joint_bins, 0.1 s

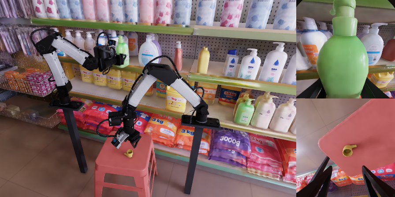R joints 111 135 81 -36 0 -40, -140 -47 43, 0 0 -100, 49 87 0, 70. L joints -79 81 44 38 -67 0, 217 105 428, 98 -22 1, -22 -98 2, 61. Camera -844 -299 774, 84 18 -51, 21 -98 0

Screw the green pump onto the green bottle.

128 128 128 128 128 128 188 139 133 132 132 139 129 57
